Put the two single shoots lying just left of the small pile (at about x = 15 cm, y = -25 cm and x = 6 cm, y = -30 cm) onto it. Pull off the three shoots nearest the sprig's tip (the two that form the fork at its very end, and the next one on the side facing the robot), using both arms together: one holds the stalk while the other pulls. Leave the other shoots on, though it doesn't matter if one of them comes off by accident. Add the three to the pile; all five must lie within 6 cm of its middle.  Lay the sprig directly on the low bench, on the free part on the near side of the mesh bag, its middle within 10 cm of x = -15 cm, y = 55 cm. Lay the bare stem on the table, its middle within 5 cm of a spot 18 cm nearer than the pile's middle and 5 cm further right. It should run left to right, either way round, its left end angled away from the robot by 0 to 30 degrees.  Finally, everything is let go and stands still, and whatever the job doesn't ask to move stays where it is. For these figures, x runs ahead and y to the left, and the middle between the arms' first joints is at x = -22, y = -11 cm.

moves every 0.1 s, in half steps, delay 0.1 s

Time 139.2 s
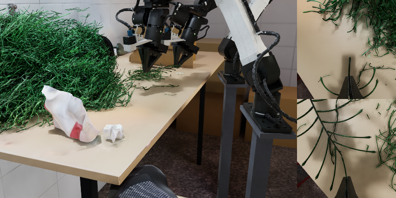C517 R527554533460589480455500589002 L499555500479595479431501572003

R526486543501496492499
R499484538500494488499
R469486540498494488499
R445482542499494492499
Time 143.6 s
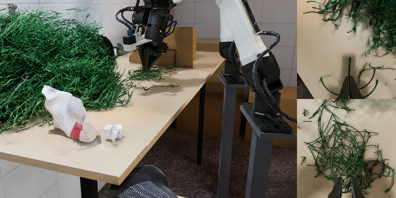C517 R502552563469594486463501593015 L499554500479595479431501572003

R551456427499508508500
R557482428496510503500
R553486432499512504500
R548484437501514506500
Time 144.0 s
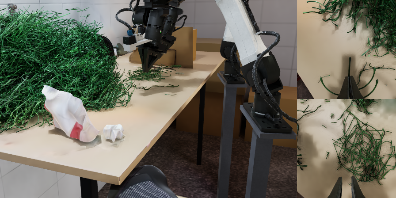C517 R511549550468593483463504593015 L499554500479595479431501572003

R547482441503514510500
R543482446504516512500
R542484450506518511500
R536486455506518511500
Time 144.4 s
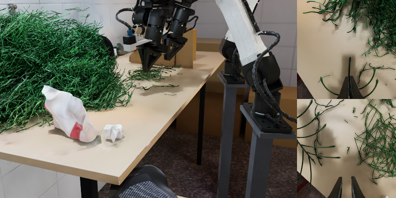C517 R520549538466593483463504593015 L499554500479595479431501572003

R521484473505518509500
R516486482505518509500
R512488486505518509500
R516490484505514509500
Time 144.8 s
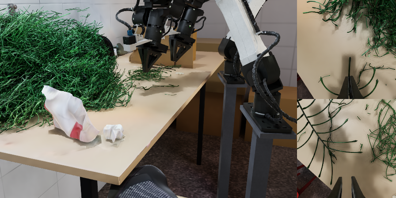C517 R525549531465592483465504594015 L499554500479595479431501572003

R511488488504514512500
R507488493504514512500
R502488500506514511500
R498488500506512511500
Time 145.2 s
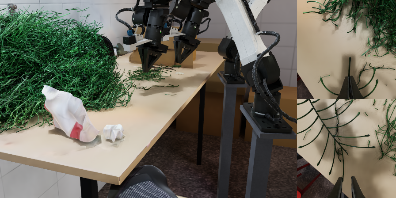C517 R528549528464592484467504594015 L499554500479595479431501572003

R496490501504512512500
R498494500504510512500
R496494499504510514500
R490488499504508514500
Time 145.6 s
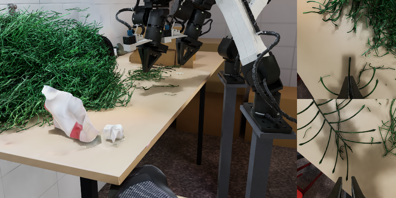C517 R531551527466593485469504595015 L499554500479595479431501572003

R484482502502508516500
R478478505502508516500
R478478505502508518500
R478480505502508518500
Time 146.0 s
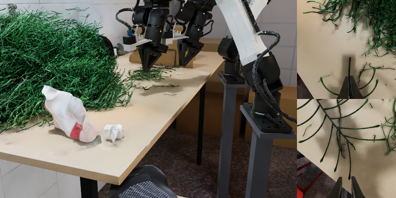C517 R531552527466593485469504595015 L499554500479595479431501572003

R478480505502506516500
R482482502502506514500
R486488502501504510500
R492492501501502506500
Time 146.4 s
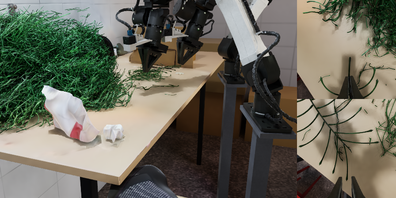C517 R529550527460591487472501596015 L499554500479595479431501572003

R494494501
hold
hold
hold
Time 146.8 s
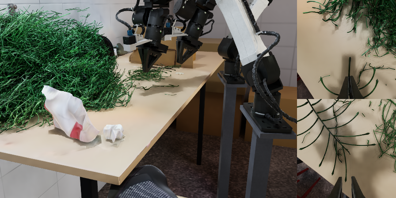C517 R529549527459590488472500596015 L499554500479595479431501572003

R492516497
R485534496
R483544496
R483544496
R487528496
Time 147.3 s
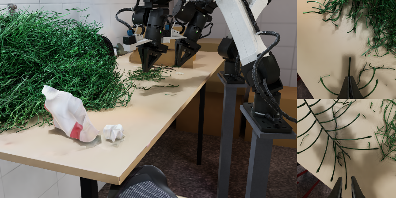C517 R527553527459590488472500596015 L499554500479595479431501572003

R492516497
R496508499
R502510500
R504510501501498496485
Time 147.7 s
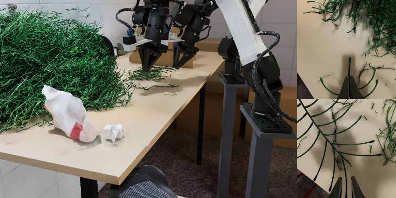C517 R525554526457589487472501596015 L499554500479595479431501572003

R506508501501498496485
R506508501
R506508501
R519508509
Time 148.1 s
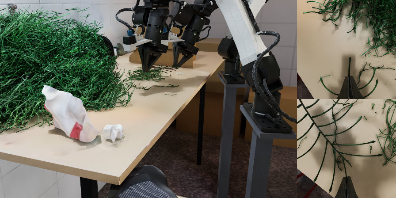C517 R525554526457589487472501596002 L499554500479595479431501572003

R533508520
R546500528
R559492536501500494499
R528484545503500492499
R499484551502498488499
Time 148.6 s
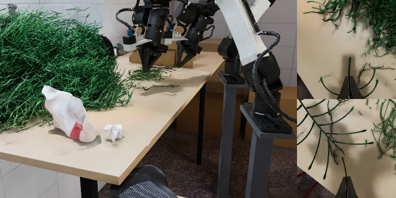C517 R529552532454588489475499597002 L499554500479595479431501572003

R471490556502496486499
R450484551499492490499
R443482544497488494499
R437480543496488499499
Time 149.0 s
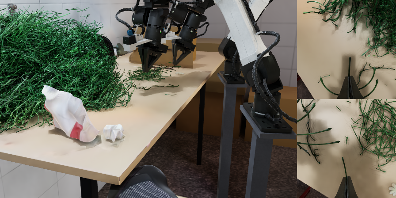C517 R524554543464593494480499598002 L499554500479595479431501572003

R429476544496488503499
R428476546497490504499
R426478548496490503499
R426478548496490503499
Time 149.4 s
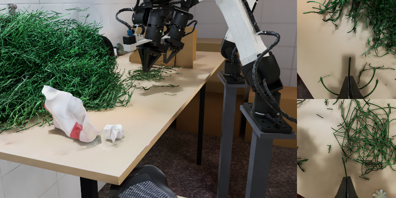C517 R515553553466594494480499598002 L499554500479595479431501572003

R426478550496492503499
R430488548496492503499
R437494543494494501499
R453498529494494501499
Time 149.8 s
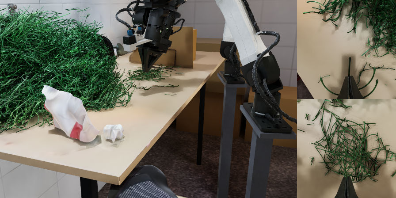C517 R504553562468594495480498598002 L499554500479595479431501572003

R466508517494494501499
R475514507494494503499
R476520505494494503499
R477518507495496505499
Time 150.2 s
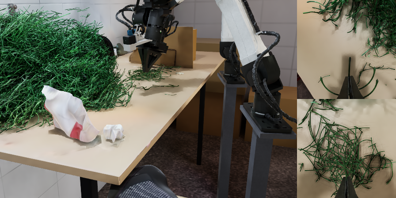C517 R501556565469595495479499598002 L499554500479595479431501572003

R478514505495496505499
R484508500494498503499
R489510495494498501499
R493514495494498501499
